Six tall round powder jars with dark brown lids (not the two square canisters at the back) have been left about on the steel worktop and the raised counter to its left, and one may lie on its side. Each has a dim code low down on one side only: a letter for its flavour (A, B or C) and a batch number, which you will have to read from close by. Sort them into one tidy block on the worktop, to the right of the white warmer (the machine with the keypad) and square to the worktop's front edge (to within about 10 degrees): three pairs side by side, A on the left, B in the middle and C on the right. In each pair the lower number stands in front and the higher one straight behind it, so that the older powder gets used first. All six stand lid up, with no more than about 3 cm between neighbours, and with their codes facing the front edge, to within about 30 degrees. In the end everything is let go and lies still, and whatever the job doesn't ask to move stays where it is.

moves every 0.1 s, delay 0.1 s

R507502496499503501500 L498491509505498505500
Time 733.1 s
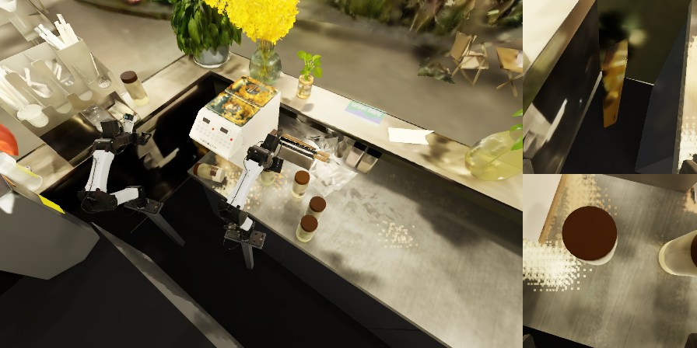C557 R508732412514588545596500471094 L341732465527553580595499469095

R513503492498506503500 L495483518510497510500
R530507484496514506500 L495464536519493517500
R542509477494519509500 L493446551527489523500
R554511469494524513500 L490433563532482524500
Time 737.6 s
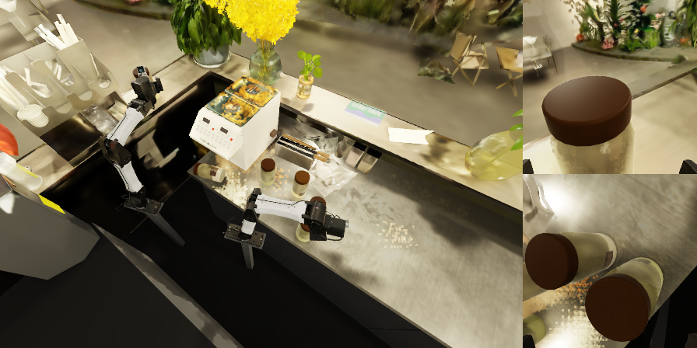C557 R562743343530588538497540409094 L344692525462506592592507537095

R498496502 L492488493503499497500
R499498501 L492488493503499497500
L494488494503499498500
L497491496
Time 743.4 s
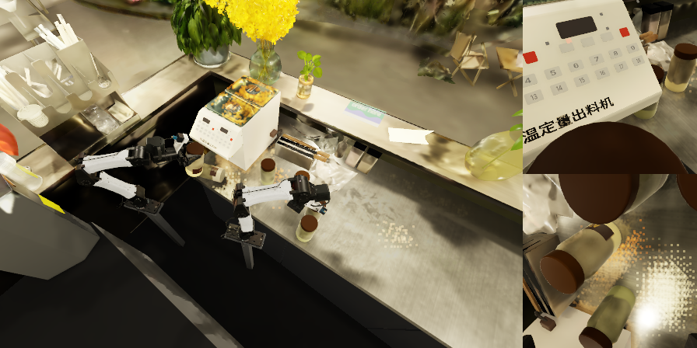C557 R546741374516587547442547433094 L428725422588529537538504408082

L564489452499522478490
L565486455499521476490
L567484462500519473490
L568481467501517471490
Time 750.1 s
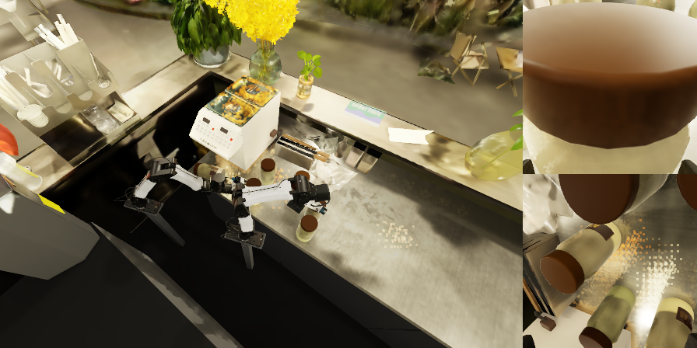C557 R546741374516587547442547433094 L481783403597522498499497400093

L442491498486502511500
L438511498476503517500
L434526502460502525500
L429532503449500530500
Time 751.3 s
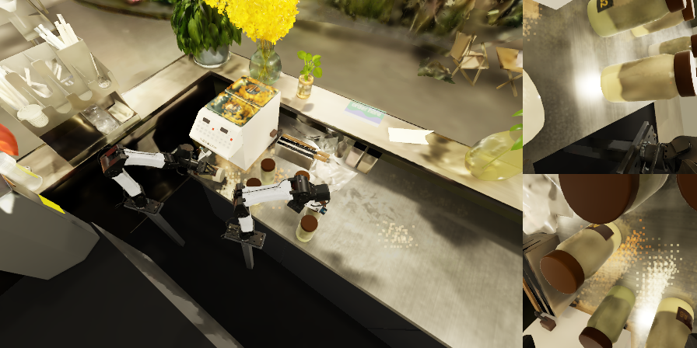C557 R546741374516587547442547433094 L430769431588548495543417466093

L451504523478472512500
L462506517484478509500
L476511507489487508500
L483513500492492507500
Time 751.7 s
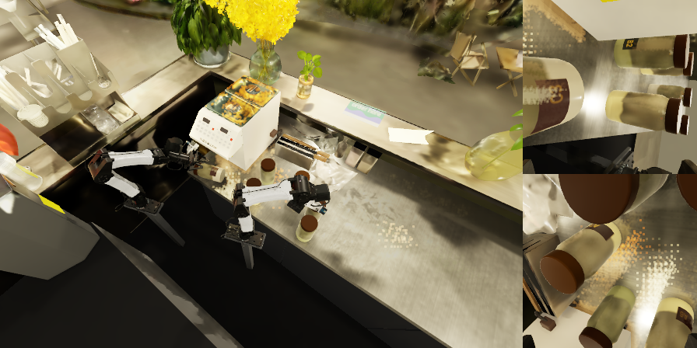C557 R546741374516587547442547433094 L420766438585552508552415489093

L487514498494496506500
L489512498495497505500
L489511498496497504500
L489511497496498504500
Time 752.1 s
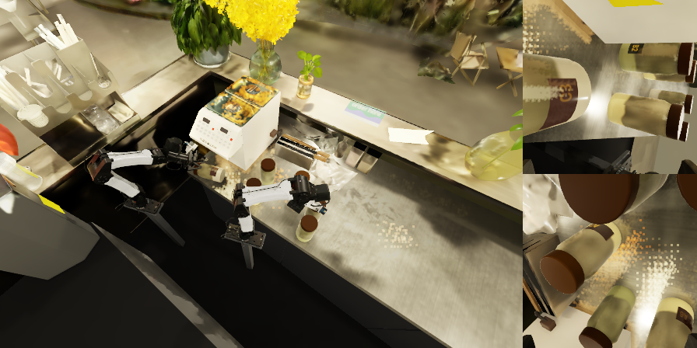C557 R546741374516587547442547433094 L419767438584553509554416493093

L491509498497498504500
L495504499498499502500
L498501499
hold
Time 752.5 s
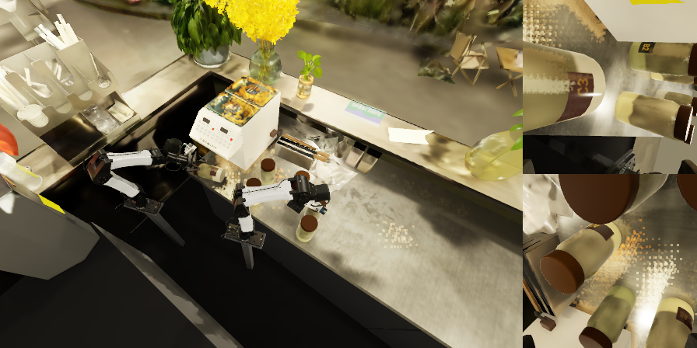C557 R546741374516587547442547433094 L416769438582556508557418496093

hold
hold
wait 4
R504502499496493495500 L491501503503500504500
R508504498493487490500 L481502506504499507500
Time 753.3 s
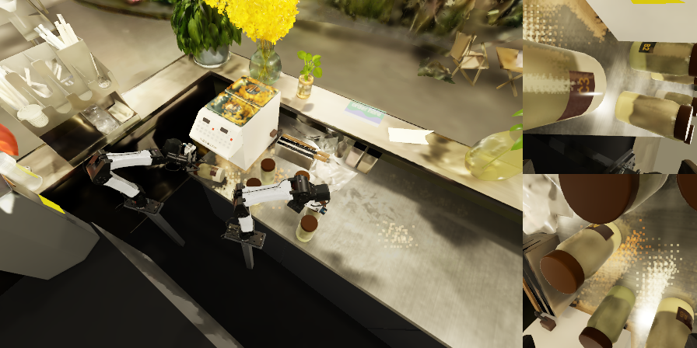C557 R546741374516587547443547433094 L416769437582557508557418496093

R516507497486473481500 L461499512509498513500
R525511496481462474500 L446495517514497517500
R533515496475451469500 L431488521518497522500
R539517496471444467500 L424482523521497525500
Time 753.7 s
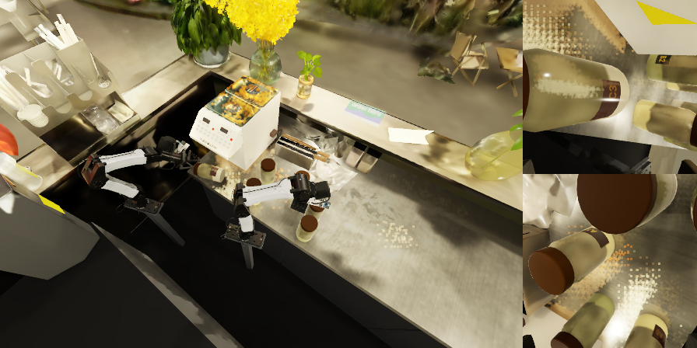C557 R550743374520589540475544414094 L401768443574565520567426492093

R541518496468441468500 L419480521521498529500
R541518495466440469500 L416482516520499531500
R537515495468446473500 L414483512517499534500
R534513496471452476500 L413482508515499536500
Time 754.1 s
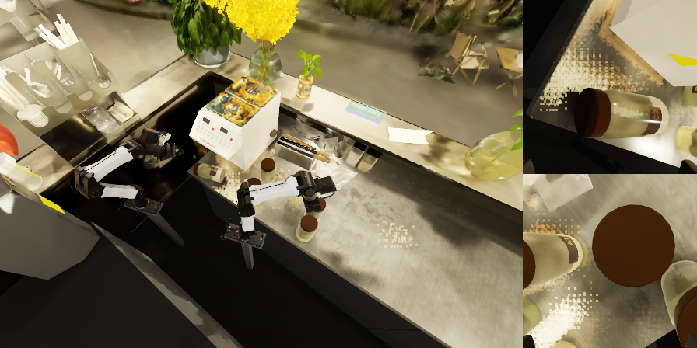C557 R559748374526593527535517408094 L376759452554573542583447485093

R526511497478464483500 L414480505512499537500
R520511498484474489500 L415479502509498537500
R513509498490484494500 L425480499505498534500
R509507498494491496500 L434482498503498531500
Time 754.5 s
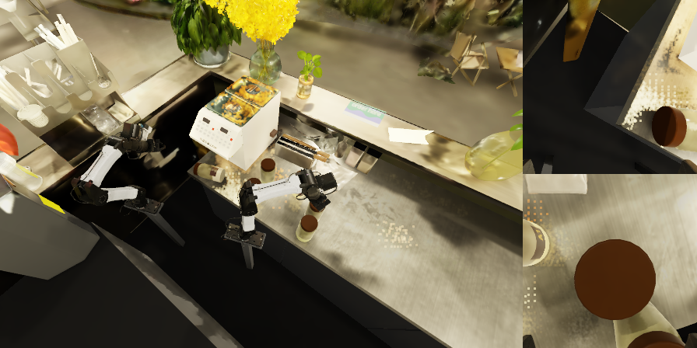C557 R565750374532593520562496421094 L349750456525579556597478489093

R506506499496495498500 L453486497501500523500
R505506499497497498500 L466490498499500517500
R504506500498497499500 L482495498498502511500
R504506500 L492497499498502507500
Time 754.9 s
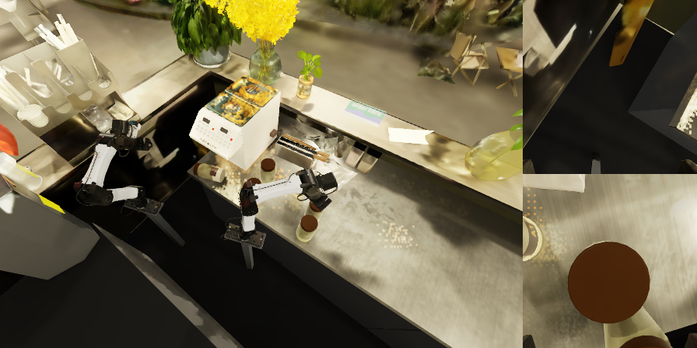C557 R565750373532593518564493424094 L337746456508581558600496492093

R504504500 L497498500499502504500
R503503500 L499497500
R502503500 L499497501
L500497501
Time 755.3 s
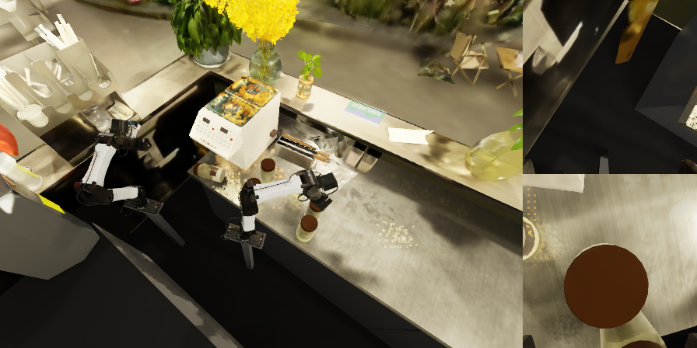C557 R566751374533593518566491425094 L336747455507582557600498491093

L500497501
L500498501
hold
hold
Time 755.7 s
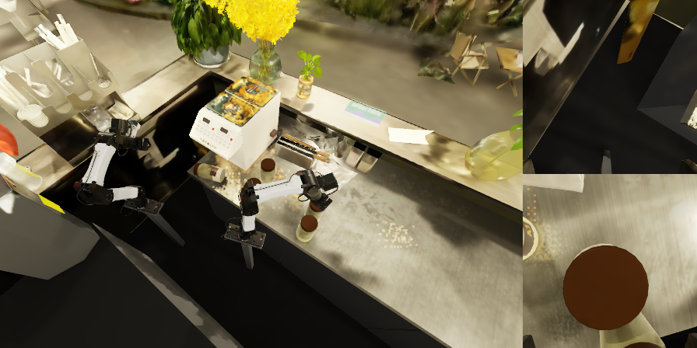C557 R566751374533593518566491425094 L336746456506582557600499490093

hold
R505510503499500503500
R511520506499500507500
R514534509498499511500
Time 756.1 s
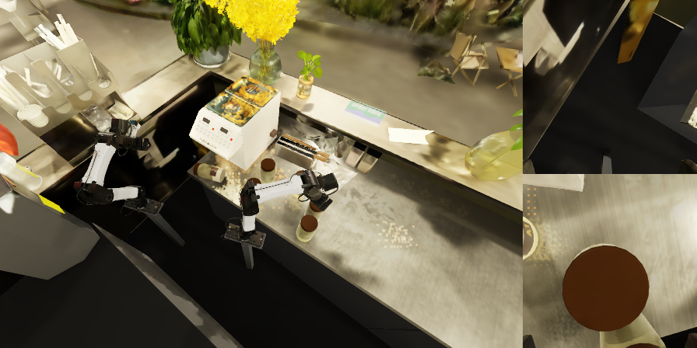C557 R567754374530594517566493425094 L336746456506582557599499490093

R514540511497499512500
R509531509498499509500
R507520507499499506500
R505508504
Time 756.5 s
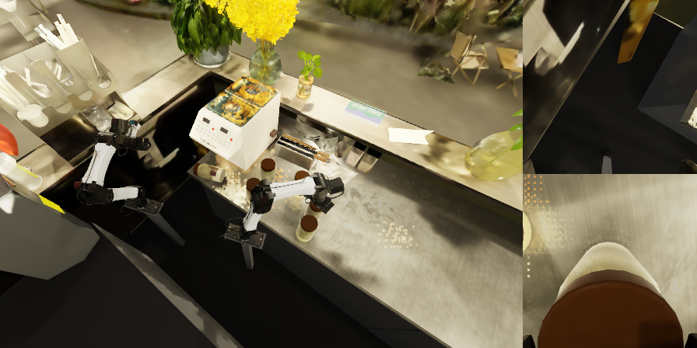C557 R570768377515598514568500427094 L336746456506582557599499490093

R504503503500500501500
R503499503
R502498503
R502496503500500500467
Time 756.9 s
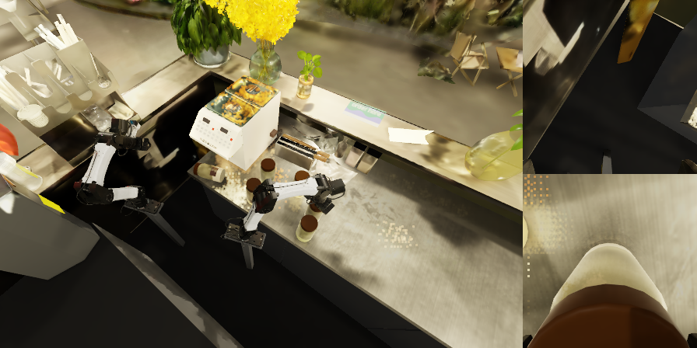C557 R571770377514598514568501427094 L336746456506582557599499490093

R502495502500500499467
R501496501500500500480
R500496500501501500480
R500496501501500499481
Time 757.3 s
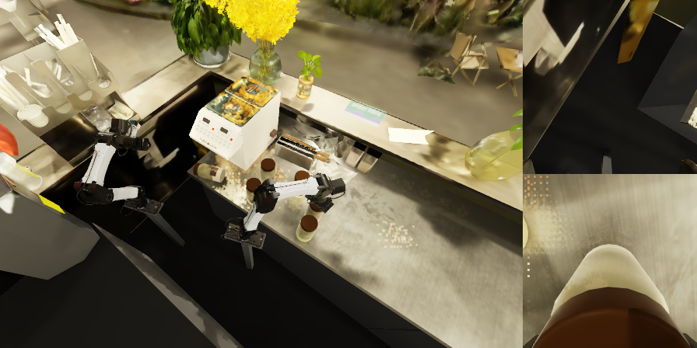C557 R571770377514598514568501427082 L336746456506582557599499490093

R502482501502501495490
R504469502504502490490
R512464499504508492490
R521462495503513493490
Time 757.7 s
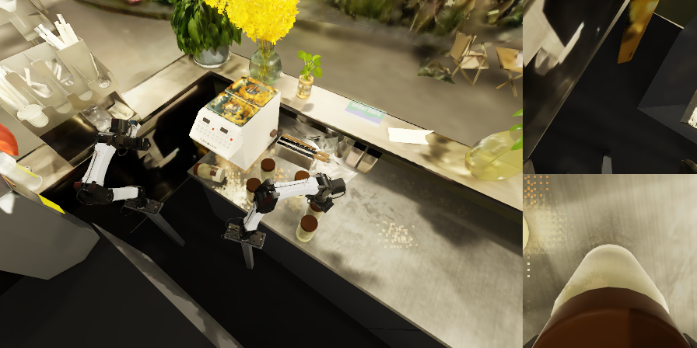C557 R572768377515598514567501426082 L336746456506582557599499490093

R527469493502514494490
R528489492501513497490
R516504490500510501490
R506506490499507502490
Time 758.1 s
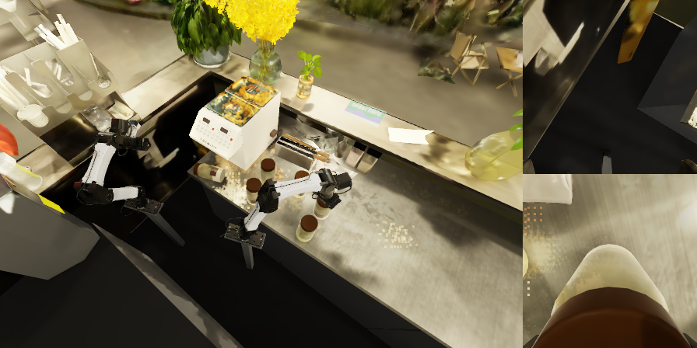C557 R580762377521597514560499420082 L336746456506582557599499490093

R502497493500505500490
R503491496501503497490
R504490496501503496490
R505490496501502496490
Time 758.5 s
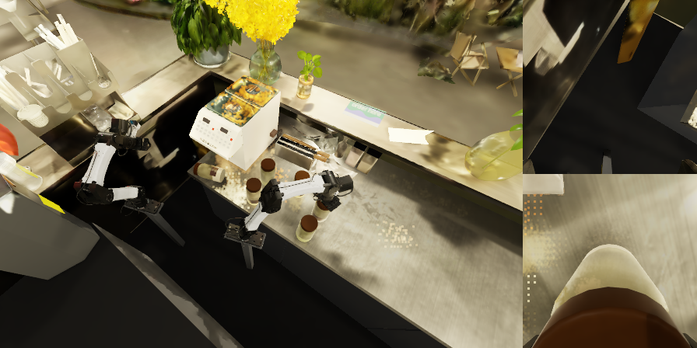C557 R579764377518598512558500418082 L336746456506582557599499490093

R505490497501502496490
R505491497501502496490
R503492499501501497490
R501494500
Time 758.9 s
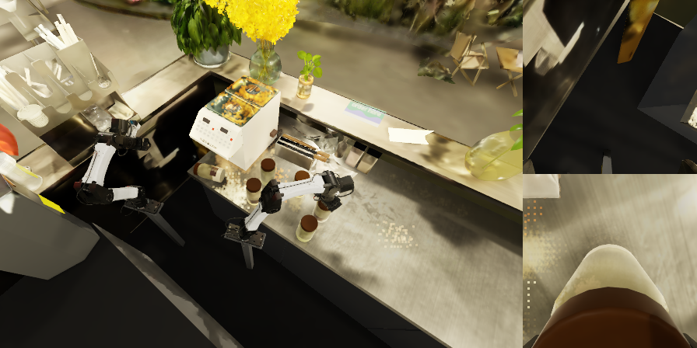C557 R580763376519597512556500417082 L336746456506582557599499490093

R501494501
R500495501
R500495501
R500496500
R500496500
R499498500
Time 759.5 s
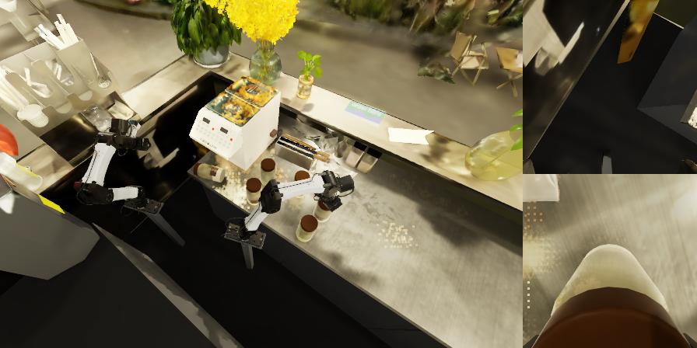C557 R581762376521597513556499417082 L336746456506582557599499490093

hold
hold
hold
hold
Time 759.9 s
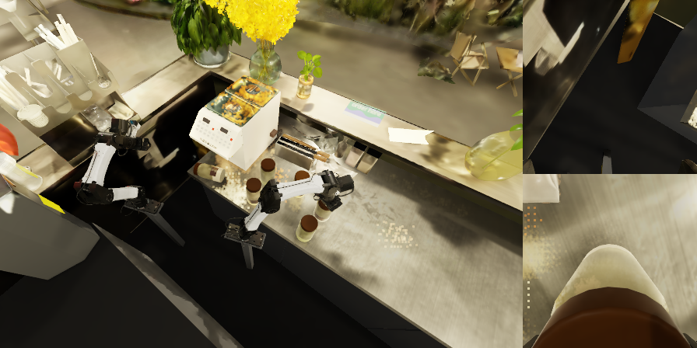C557 R581761376521597513556499417082 L336746456506582557599499490093

hold
R505512498499501503490 L502495500500502499500
R510522495499502505490 L504492499500503499500
R512530494498502508490 L505488499500504499500
R513538495498502510490 L505490497500505499500
R509538498498501510490 L504495496499504499500
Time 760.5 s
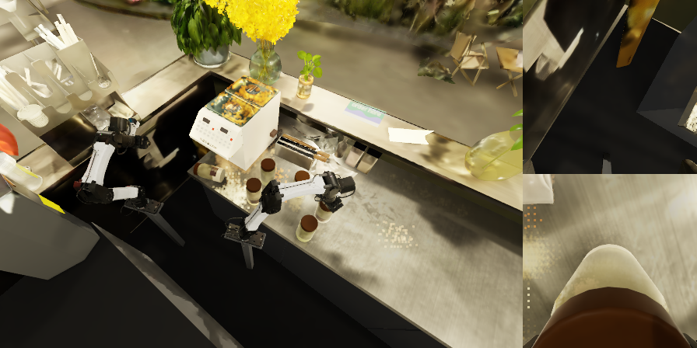C557 R583764374520597512554499416082 L336742457508580559599499488093

R503534499498500510490 L503500495498503499500
R501527500498500508490 L502503495497502500500
R501525501498500507490 L502503496498502500500
R501523500498500507514 L501503497
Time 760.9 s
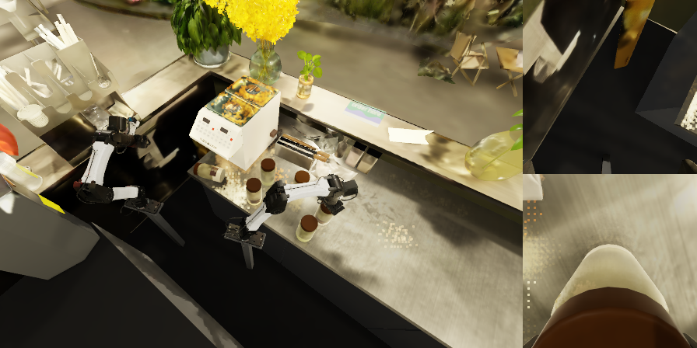C557 R584769374516598511554501416082 L337741456509580559599499487093

R501521500499500507513 L501503497
R500519500499500506511 L501502497
R497523500498500508500 L501502497
R493527499498500510500 L500502498
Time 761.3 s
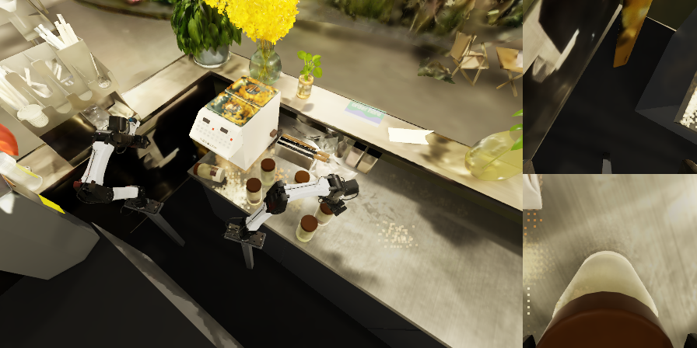C557 R586767374519597512554500416093 L337742456509581558599499486093

R492527499498500510500
R492526499498500510500
R492522499498500509500
R491507497499500505500
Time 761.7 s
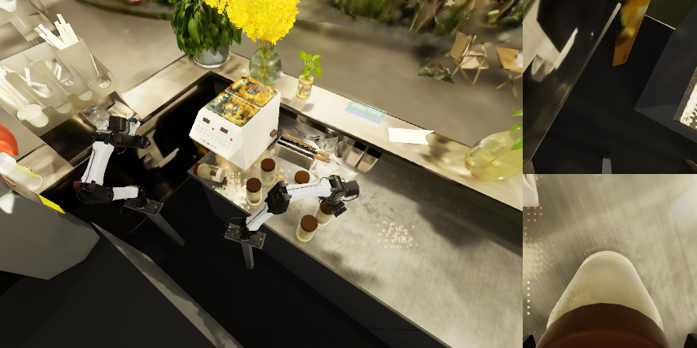C557 R586772374514598511554502416093 L338742456510581558599499485093

R490491496499500500500
R491476496500500495500
R492464495501500491500
R489456493501498489500
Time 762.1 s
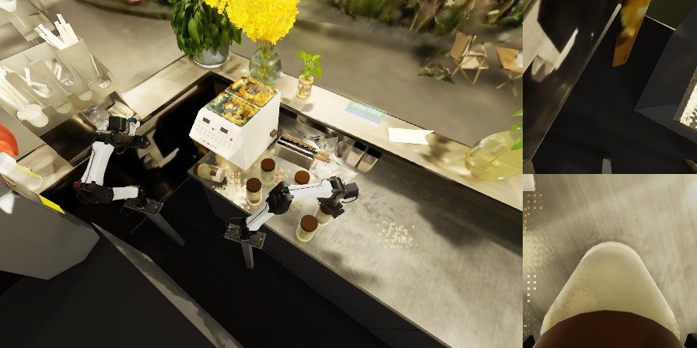C557 R584773373511599510554503416093 L337742455510581558599499485093

R487454491501495489500
R477462483499483491500
R469470476497472493500
R459475469496458493500
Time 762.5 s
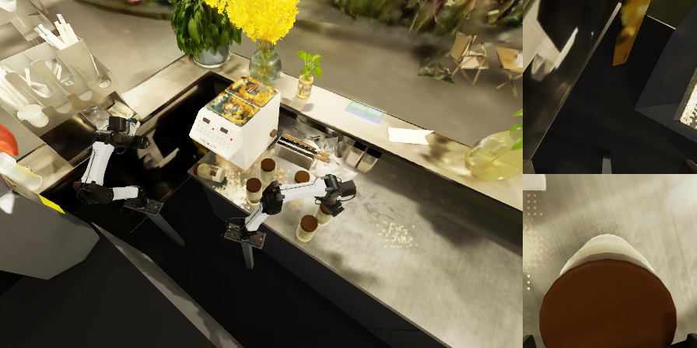C557 R578764369517598512561499421093 L337742455510581557599499485093

R456475466495448492500
R456476467495442490500
R458478470495440489500
R462482475495445489500
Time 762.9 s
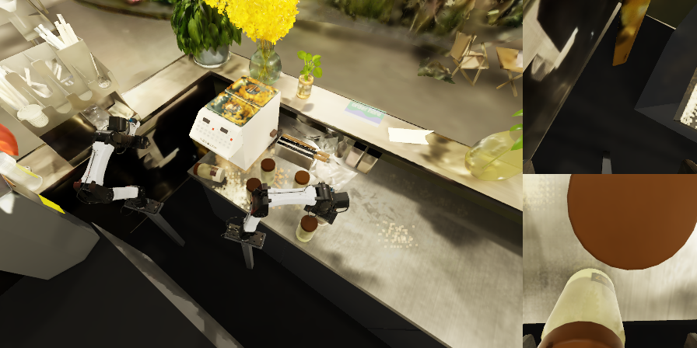C557 R566759356516598514589492456093 L337742455510581557599499485093

R466484479496451489500
R474486487497463491500
R481487492498473492500
R488489499499482494500
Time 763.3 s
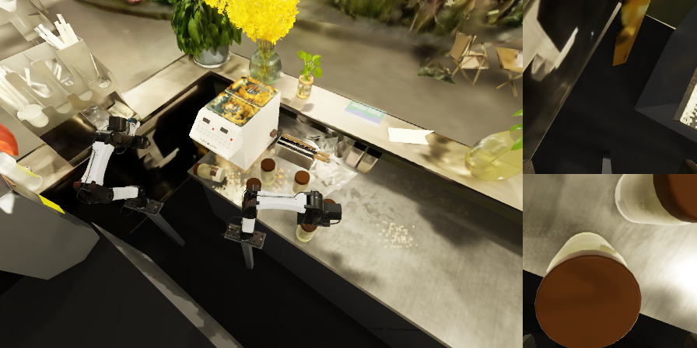C557 R558756348517597517598484491093 L337742455510581557599499485093

R491491502500488496500
R493492503500493497500
R493492503501495497500
R493492503501497497500
